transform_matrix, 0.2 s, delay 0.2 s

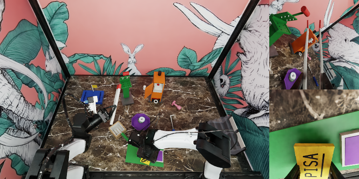R 113 -14 20, -1 1 -100, -36 -93 -1, 49. L 306 167 216, 68 -73 3, -47 -40 79, 32. Camera -129 65 887, 64 -1 -77, 0 -100 2
right matrix: 0.931 -0.365 -0.007 0.113 -0.365 -0.931 0.010 -0.014 -0.010 -0.007 -1.000 0.020; gripper: 0.049
left matrix: 0.568 -0.467 0.678 0.306 0.548 -0.400 -0.735 0.167 0.614 0.789 0.029 0.216; gripper: 0.032

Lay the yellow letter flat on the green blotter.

right matrix: 0.930 -0.367 -0.003 0.114 -0.367 -0.930 0.008 -0.016 -0.006 -0.006 -1.000 0.020; gripper: 0.039
left matrix: 0.743 0.012 0.669 0.304 0.667 0.054 -0.743 0.168 -0.045 0.998 0.032 0.207; gripper: 0.030
